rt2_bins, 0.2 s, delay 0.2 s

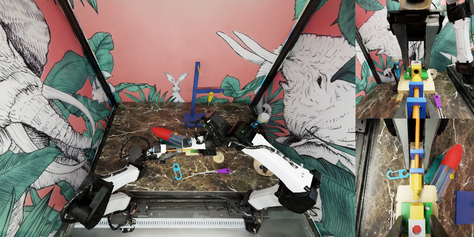R 197 -27 291, 18 51 -84, 96 10 26, 32. L 198 52 263, 6 -98 16, -95 -11 -28, 20. Camera -106 52 886, 62 0 -78, 0 -100 0

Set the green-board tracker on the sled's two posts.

0 128 128 128 128 128 128 166 127 128 129 127 126 126 255
